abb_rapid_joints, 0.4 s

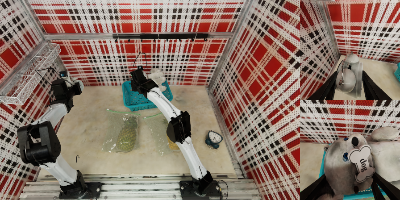R joints 35 140 144 -44 24 16, 565 -2 225, 81 6 -59, 9 -100 2, 82. L joints 13 101 74 9 0 0, 535 424 250, 93 20 -32, 21 -98 0, 58. Camera -110 -48 869, 64 -1 -77, -1 -100 0
T_ROB_R: MoveAbsJ [34.7,140.1,144.5,-43.6,24.1,16.5], vmax, fine, tool0;
T_ROB_R: g_MoveTo 81.9;
T_ROB_L: MoveAbsJ [13.0,100.8,73.9,8.9,0.2,-0.2], vmax, fine, tool0;
T_ROB_L: g_MoveTo 58.3;

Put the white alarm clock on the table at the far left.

T_ROB_R: MoveAbsJ [34.6,139.8,143.5,-43.0,24.1,16.1], vmax, fine, tool0;
T_ROB_R: g_MoveTo 41.2;
T_ROB_L: MoveAbsJ [14.3,110.2,74.0,20.7,1.8,0.6], vmax, fine, tool0;
T_ROB_L: g_MoveTo 17.5;
